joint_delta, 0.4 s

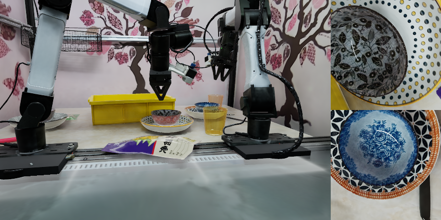R joints -10 110 108 -86 -12 -31, 366 -337 191, 6 18 -98, 36 -92 -15, 43. L joints -73 104 88 -63 -17 29, 163 -40 144, 35 -7 -93, -92 15 -36, 43. Camera -530 57 216, 97 -16 -18, -16 -99 0

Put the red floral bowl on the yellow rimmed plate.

R500500500500500500501 L497443527401509491501
